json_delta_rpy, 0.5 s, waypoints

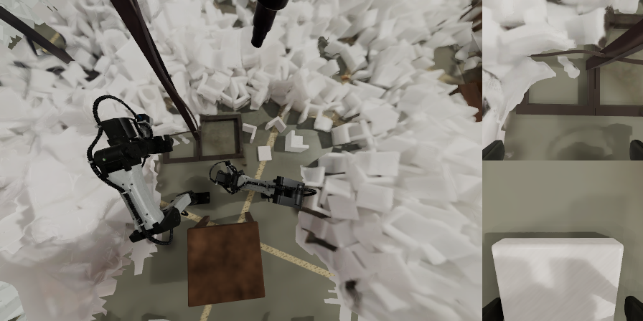R 110 6 23, 16 6 -98, 31 -95 0, 93. L 275 308 316, 46 -1 -89, 3 -100 2, 94. Camera 65 -6 894, 17 -5 -98, -8 -100 4

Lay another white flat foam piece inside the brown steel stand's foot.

{"right": {"position": {"x": -0.1, "y": 1.8, "z": -5.4}, "rotation": {"roll": -1.4, "pitch": 0.5, "yaw": 0.0}, "grip": 1.00}, "left": {"position": {"x": 0.0, "y": 0.0, "z": 0.1}}}
